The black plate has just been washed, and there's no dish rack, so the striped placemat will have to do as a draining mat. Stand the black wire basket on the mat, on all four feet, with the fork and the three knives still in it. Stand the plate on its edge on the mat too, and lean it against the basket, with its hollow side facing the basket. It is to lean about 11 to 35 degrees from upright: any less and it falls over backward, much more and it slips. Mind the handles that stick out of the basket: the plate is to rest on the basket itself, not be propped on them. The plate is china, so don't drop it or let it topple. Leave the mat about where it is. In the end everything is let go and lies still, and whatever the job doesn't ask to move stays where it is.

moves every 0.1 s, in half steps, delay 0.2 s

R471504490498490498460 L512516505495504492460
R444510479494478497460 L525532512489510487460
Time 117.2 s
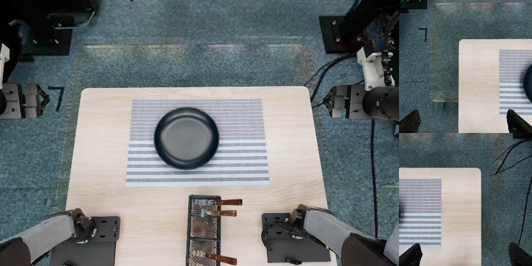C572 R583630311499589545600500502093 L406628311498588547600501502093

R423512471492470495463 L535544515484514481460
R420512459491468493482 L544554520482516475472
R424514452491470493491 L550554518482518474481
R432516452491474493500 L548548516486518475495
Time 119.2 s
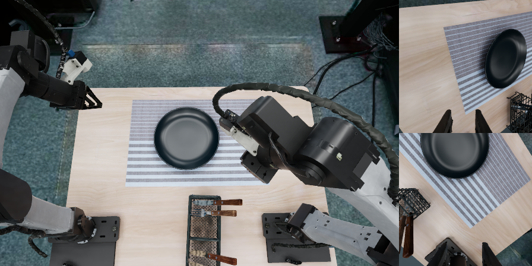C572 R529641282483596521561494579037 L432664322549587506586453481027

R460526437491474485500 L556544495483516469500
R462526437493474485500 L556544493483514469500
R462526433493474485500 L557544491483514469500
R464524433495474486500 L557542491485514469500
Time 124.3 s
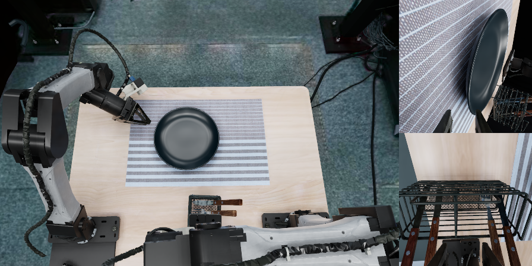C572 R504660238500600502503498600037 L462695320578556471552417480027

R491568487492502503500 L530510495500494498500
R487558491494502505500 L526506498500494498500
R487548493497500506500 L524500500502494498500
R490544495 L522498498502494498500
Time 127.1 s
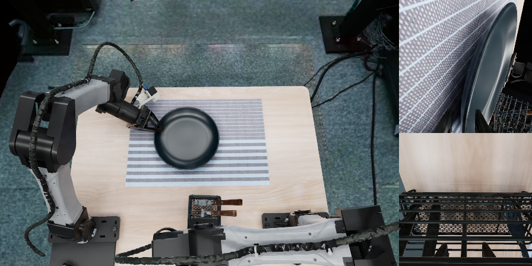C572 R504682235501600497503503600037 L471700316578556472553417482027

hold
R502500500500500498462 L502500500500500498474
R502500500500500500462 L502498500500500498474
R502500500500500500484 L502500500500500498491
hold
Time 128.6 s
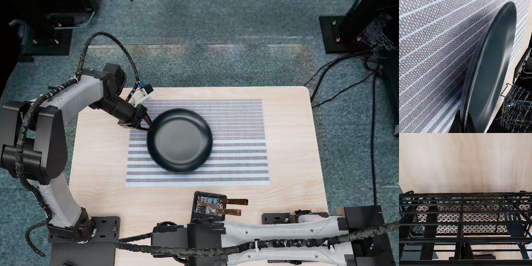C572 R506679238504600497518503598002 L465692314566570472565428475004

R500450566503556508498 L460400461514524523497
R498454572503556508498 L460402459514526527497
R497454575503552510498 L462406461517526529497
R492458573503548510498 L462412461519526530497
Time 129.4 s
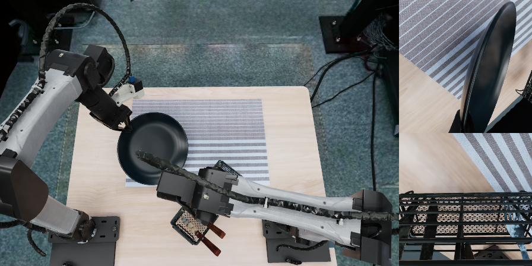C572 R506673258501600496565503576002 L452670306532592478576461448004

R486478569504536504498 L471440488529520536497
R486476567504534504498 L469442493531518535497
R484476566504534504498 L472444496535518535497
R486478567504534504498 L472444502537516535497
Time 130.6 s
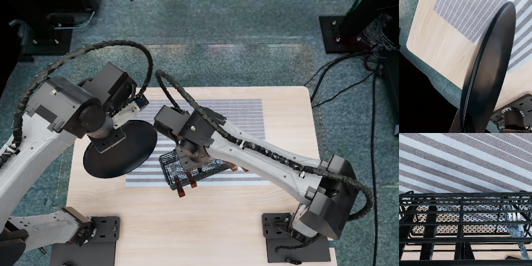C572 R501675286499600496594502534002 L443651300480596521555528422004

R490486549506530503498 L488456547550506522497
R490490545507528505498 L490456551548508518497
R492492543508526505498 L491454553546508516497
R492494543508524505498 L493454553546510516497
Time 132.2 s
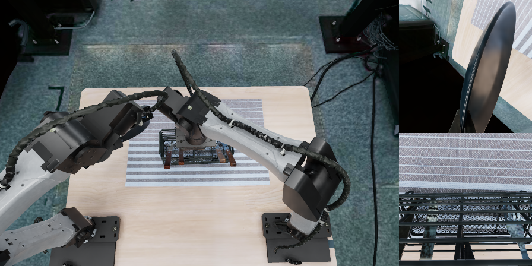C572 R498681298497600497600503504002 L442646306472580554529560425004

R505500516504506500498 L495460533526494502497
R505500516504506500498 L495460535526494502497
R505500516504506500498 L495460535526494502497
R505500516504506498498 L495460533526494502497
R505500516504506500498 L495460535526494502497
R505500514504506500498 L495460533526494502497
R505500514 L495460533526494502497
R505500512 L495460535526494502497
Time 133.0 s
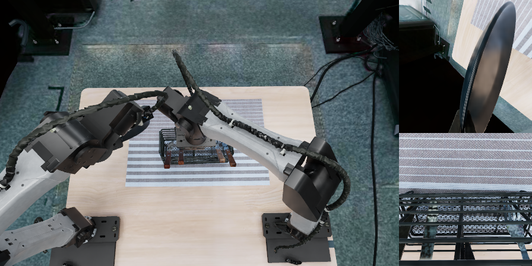C572 R498681298497600497600503503002 L442646306472580554528560425004

R505500512 L495460535526494502497
R505500510 L495460533526494502497
R505500510 L495460533526494502497
R505500510 L495460533526494502497
R505500510 L495460533526494502497
R505500510 L495460533526494502497
R505500508 L495462533526494502497
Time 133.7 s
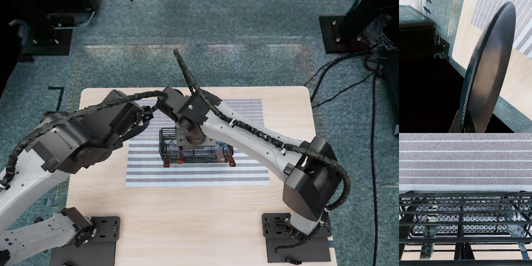C572 R498681299497600498600503502002 L442646306472580554528560425004

R505500508 L496466526522494500497
R503500506 L496472520516496501497
R502500504 L497480514512496501497
R502500504 L497480512510496501497
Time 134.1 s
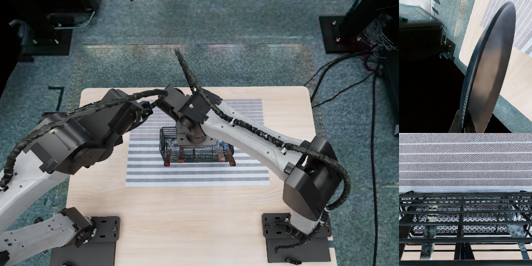C572 R499681299497600498600503501002 L442644308472576559529565430004

L497482512510496501497
R502500504502498498535 L497482512510496501497
R502500504502498498535 L497482512510498501497
R500500502502498498524 L497482512510498501497
R500500496 L497482512510496501497
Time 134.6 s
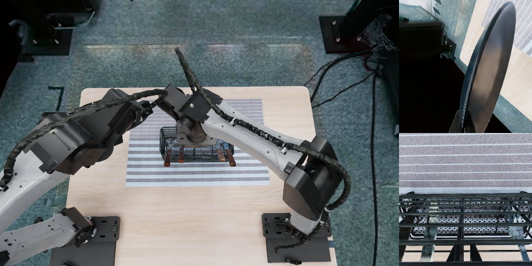C572 R499681300496600499600504500024 L442644309471575559529566430004

R499500494 L497482510510496501497
R499500492 L497482510508496501497
R499500492 L497482510508496501497
R499470494 L500476518508502501497
R500440496 L500470526510508501497
R500424498 L503466530510510499497
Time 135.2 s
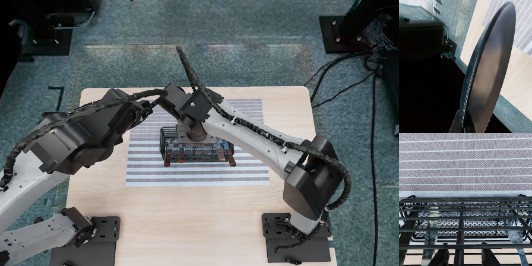C572 R499681301496600500600504500036 L442644309471575560528566431004

R520420502 L516464545512514497497
R546428500498496496500 L531464554514516497497
R560428501497496494500 L542466563514518495497
R569424504502494498500 L556476565512518497497
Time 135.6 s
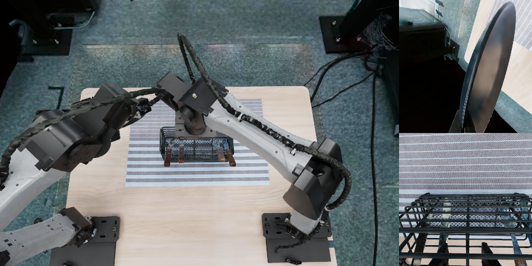C572 R498672303494600501600506499036 L441641312472574562524568430004

R573416506508492503500 L566486564510518497497
R581418507510492505500 L574490562510518495497
R585428507510492503500 L585492551511518493497
R587446504510490501500 L594490542511518491497
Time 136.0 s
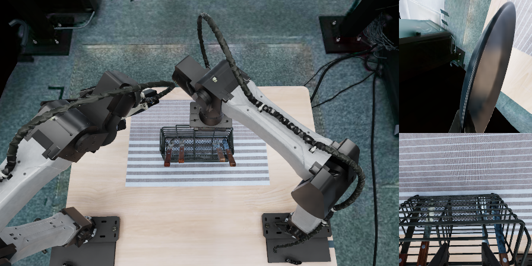C572 R509664307495600502600505498036 L447640319476572565517569430004

R587456502508490499500 L602492537511518491497
R584458501510488499500 L605494531511516491497
R580454501512488501500 L606498523509514491497
R578454499512488501500 L608498517509514491497
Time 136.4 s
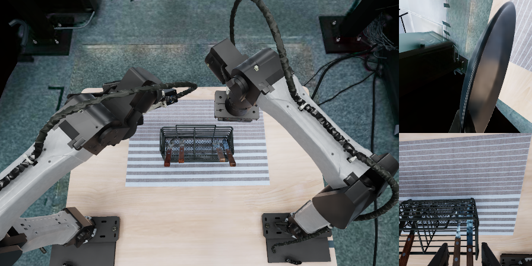C572 R523657311493600507600507497036 L458642323482571568510570429004

R572456500514488501500 L605500509509512491497
R566458500514488501500 L601502505511508489497
R560460499512488501500 L598502499511506489497
R556458499512490501500 L596504496511504489497
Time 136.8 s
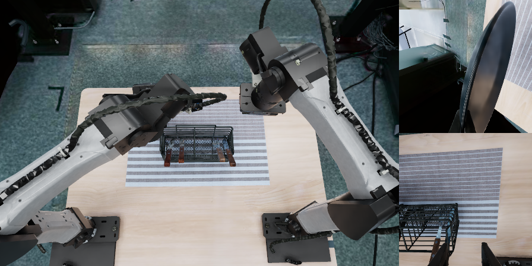C572 R536651314492599513600508498036 L474645322490572569502569428004

R552456499514490503500 L594506492511504489497
R546454500514490503500 L589508490511502489497
R542450500514488505500 L581510489511500491497
R534452501514488505500 L569510490513498491497
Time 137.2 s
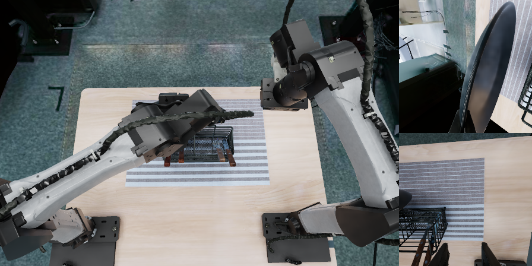C572 R547647316493598519600508498036 L488649318495572569497569428004

R526452502515488507500 L558508493513498491497
R508458495513488507500 L538498501513496491497
R503460494511490507500 L528502504511494491497
R503462494511490507500 L522508504511492493497
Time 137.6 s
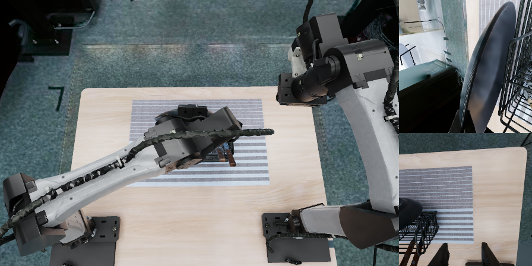C572 R555644319493597523600507498036 L497652314499572570494570428004

R508462495511492507500 L520516502510494495497
R505462493511492507500 L520520500510494497497
R495464492511492507500 L516518503508494497497
R495466490511492507500 L514516505508494497497
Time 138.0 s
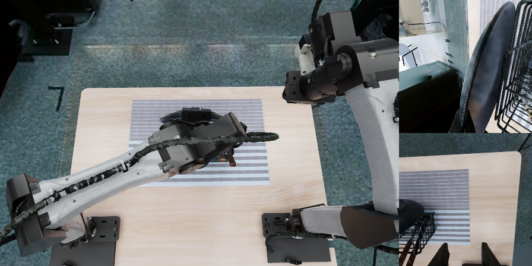C572 R558643319493597524600508499036 L499652313501570571496571430004

R497466492511492507500 L511514507510494495497
R501466494511492507500 L510516505510494497497
R501466494511492507500 L510516501510494497497
R495468492511492507500 L508516501506494497497
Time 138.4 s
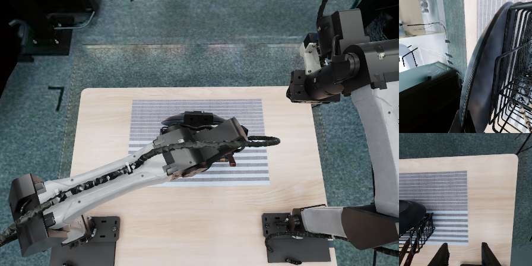C572 R560641319492596526600508500036 L500655312501570571496571430004

R489468493511492507500 L506516503504494496497
R485470491511492507500 L507514505502496496497
R485472493509492507500 L506514503502496496497
R485472493509494507500 L506514503
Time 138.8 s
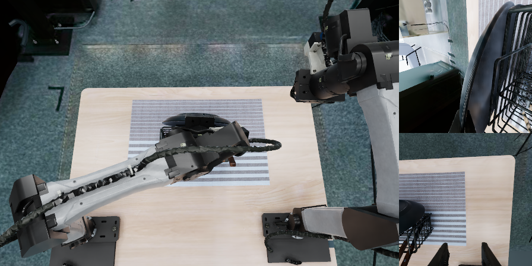C572 R562641320492596527600508500036 L501655311501568574496574432004

R485474493508494505500 L506514501
R485474493508494505500 L506514501
R485474493508494505500 L506514501
R485474493508494505500 L506514501
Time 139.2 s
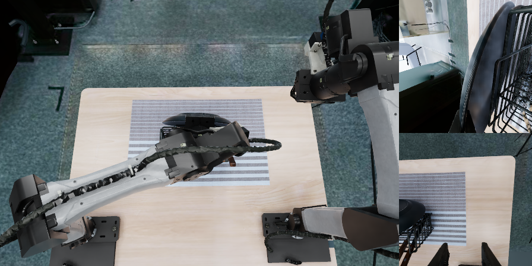C572 R562640319492596527600509501036 L501655311501567574496574433004

R485474493508494505500 L506514501
R485474493508494505500 L506514501
R486476495508494505500 L506514501
R490482497504496504500 L506514501
R494492499 L504514502
R494500499 L504514502
R494504499 L504514502
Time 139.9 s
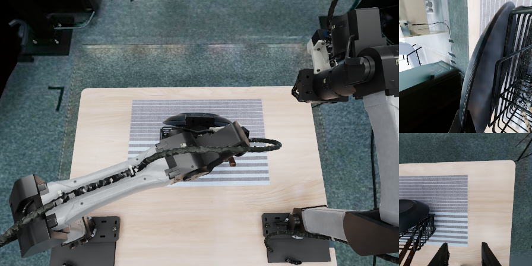C572 R561637319490594531599510502036 L501655311501567574496574433004

R494504499 L504514500
R496506498 L504514500
R496504498 L504514500
R494504501 L504514500
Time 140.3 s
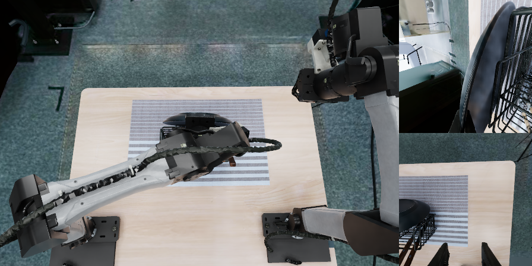C572 R561637319490594531599510502036 L501655312501567575497575433004

R494504501 L504514500
R496504500 L504512500
R496504500 L504512498
R494504501 L504512498
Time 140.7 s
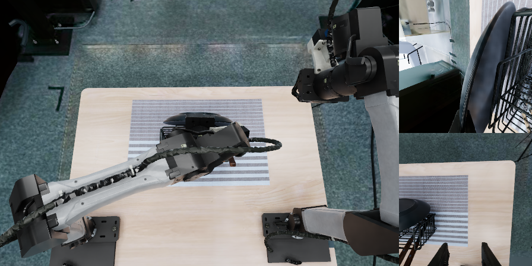C572 R561637319490594531599510502036 L501655312501566575498575434004

R494504501 L504512498
R496504500 L504512498498500500540
R496504500 L504512498498500500540
R494504501 L502512498496500502540
R494504501 L496516496495502507533
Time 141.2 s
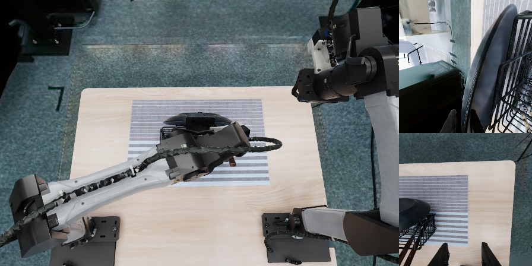C572 R561637319489594531599510502036 L502655312501566575499575434016

R496504500 L493516495493502509526
R496504500 L493516493493502511510
R494504501 L493518493493502511500
R494504501 L493518493493502511500
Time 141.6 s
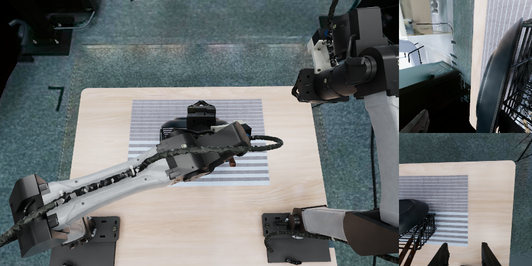C572 R561637319489594531599510502036 L503654313502565576502576435075

R496504500 L493518493493502511500
R496504500 L493498470493504511500
R494504501 L494480450493504511500
R494504501 L492460432493502511500
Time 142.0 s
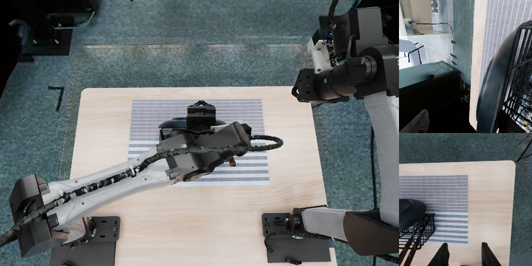C572 R561637319489594531599510502036 L503654312502565576503576435075

R494504501 L490444427495502508500
R496504500 L480434433495500508500
R496504500 L471432442495498512500
R496504500 L468424451495498512500
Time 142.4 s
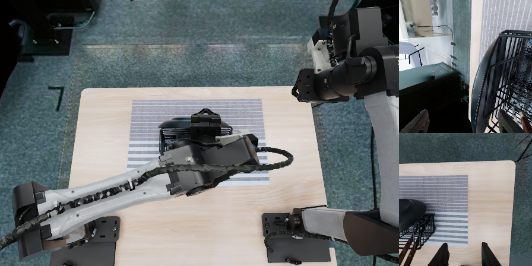C572 R561637319489594531599510502036 L505648304504565576502576435075

R496504500 L468424455495498514500
R496504500 L468432457494498519500
R496504500 L470442456492498523500
R496504502 L469474467492500525500
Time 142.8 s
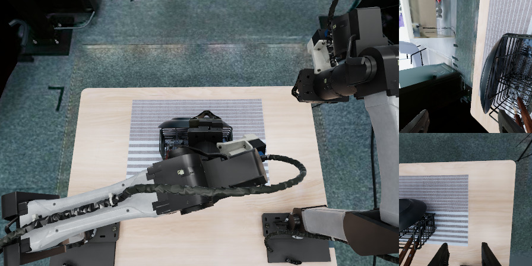C572 R561637319489594531599511502036 L505633297507564577506577436075

R496504502 L466502477492500525500
R498504502 L465518487492500525500
R498504502 L473516492494500521500
R500504502 L479514494494500519500
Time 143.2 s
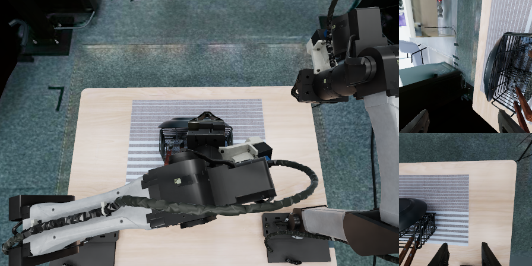C572 R561637319489594531599511503036 L505626293506564576505576435075

R500504502 L483514493493502517500
R498504502 L485512493495502516500
R500504502 L485512493495502514500
R500504502 L486512495495502514500
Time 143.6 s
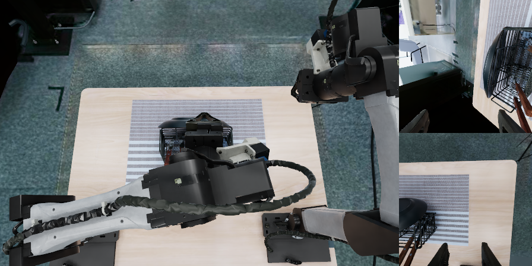C572 R561637318489594531599511503036 L504626293504565576504576435075

R500504502 L486512495495502514500
R500504502 L486512495495502514500
R500504502 L487512493495502514500
R500504502 L487512493495502514500
R500504502 L490512495495502514500
L490510497495502512500
L492510497495502510500
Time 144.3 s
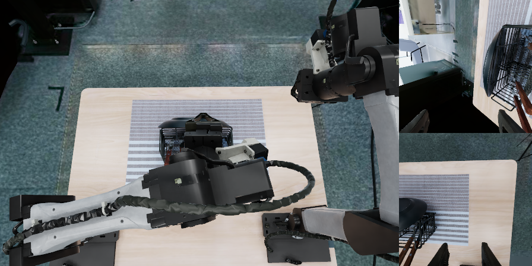C572 R561637319489595530599511503036 L503626293503565576503576435075

L492508495497502510500
L493506495497502510500
L493508495497502510500
L492506497497502508500
